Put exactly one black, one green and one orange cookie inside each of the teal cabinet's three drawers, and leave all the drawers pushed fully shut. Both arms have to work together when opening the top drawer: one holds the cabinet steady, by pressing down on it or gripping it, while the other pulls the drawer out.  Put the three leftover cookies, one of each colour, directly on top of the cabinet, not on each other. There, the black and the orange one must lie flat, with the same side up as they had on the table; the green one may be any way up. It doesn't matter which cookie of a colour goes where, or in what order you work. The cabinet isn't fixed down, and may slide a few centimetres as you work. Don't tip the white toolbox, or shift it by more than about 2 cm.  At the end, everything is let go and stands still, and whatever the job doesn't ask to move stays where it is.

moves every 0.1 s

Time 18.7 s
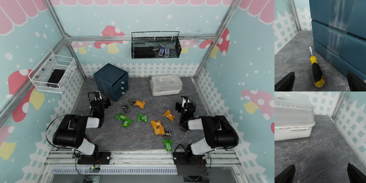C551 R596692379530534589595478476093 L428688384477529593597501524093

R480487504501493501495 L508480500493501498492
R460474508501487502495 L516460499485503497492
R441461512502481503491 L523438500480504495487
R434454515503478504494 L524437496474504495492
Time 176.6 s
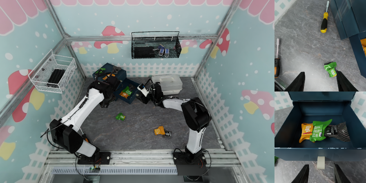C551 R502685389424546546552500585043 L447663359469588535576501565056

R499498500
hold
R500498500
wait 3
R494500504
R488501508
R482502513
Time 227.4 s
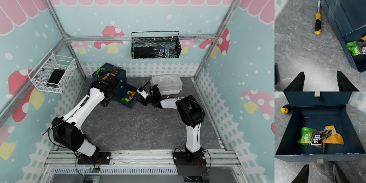C551 R503696392427551545553500585043 L448665364473589537583502556058

R500499499505498506500
R501506498502498504500
R503511497
R504512497
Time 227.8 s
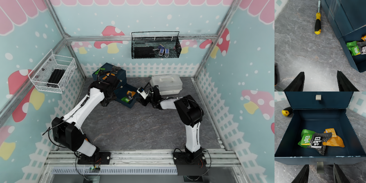C551 R502698392425547546552499585043 L448665364473589537583502556058

R504510497
R504510496
R504509496500499502500
R504506496
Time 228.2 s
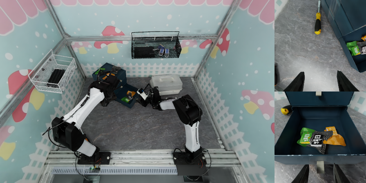C551 R502700392425547546552499585043 L448665364473589537583502556058

R504503496
R504501497
R504501496
R504502496
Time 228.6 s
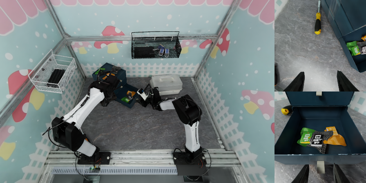C551 R502700392424546546552499586043 L448665364473589537583502556058

R503502496
R502500499
R501498500
R500498500
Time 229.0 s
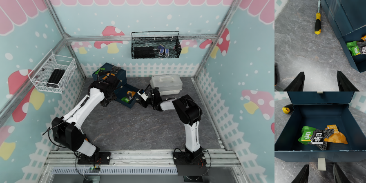C551 R502701391424546545551500586043 L448665364473589537583502556058

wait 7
R494500504
R488501508
R483502513
R478504516
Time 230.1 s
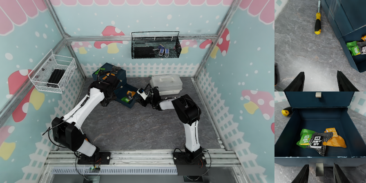C551 R500700394423544546551500586043 L448665364473589537583502556058

R469507518
R463508520
R464507519
R464507519498501498500
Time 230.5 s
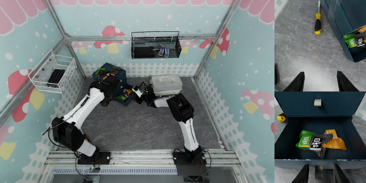C551 R490700400422543546551500586043 L448665364473589537583502556058

R464508519498501498500
R465508519498501498500
R463509519498501497500
R462509520498502497500
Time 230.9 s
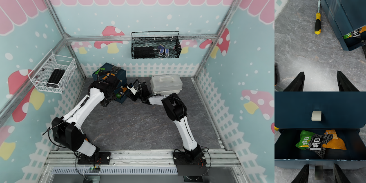C551 R479700407422543546550499586043 L448665364473589537583502556058

R465510518498502497500
R470511514497502497500
R475511511497501497500
R479512509497501497500
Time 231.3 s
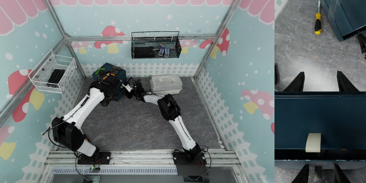C551 R470700413422543546551499586043 L448665364473589537583502556058

R482512507497501497500
R485512505497501497500
R486512504498501497500
R490513502498501497500
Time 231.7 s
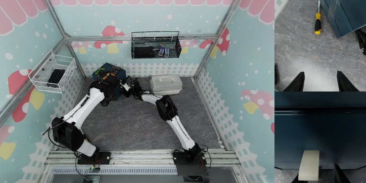C551 R466700416423544546551500586043 L448665364473589537583502556058

R493512499498501497500
R493511497
R494510498
R506506491499500498532
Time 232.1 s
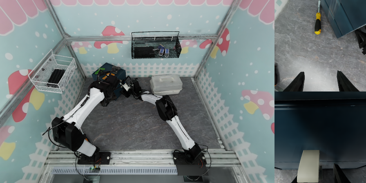C551 R466701416423545546551500586050 L448665364473589537583502556058

R519501484500500499532
R526497479500500499518
R531463480504500504506
R530426487511500510506
